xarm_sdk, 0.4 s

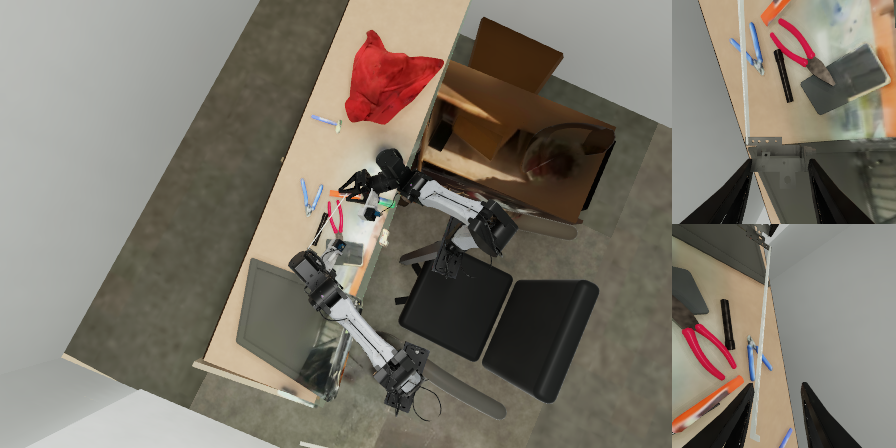R 395 -232 171, 75 50 -42, 57 -17 80, 49. L 413 -4 164, 29 -31 -90, -89 26 -38, 57. Camera 328 23 1463, 5 -12 -99, -93 -36 0
right.set_servo_cartesian([395.5, -231.8, 171.3, 117.7, -24.6, 111.4])
right.set_gripper_position(437)
left.set_servo_cartesian([413.0, -3.8, 163.8, -157.3, -11.5, -111.1])
left.set_gripper_position(516)

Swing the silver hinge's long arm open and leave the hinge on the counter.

right.set_servo_cartesian([390.7, -228.6, 161.2, 119.4, -26.1, 111.7])
right.set_gripper_position(434)
left.set_servo_cartesian([411.0, -3.7, 162.9, -157.6, -11.7, -111.5])
left.set_gripper_position(152)
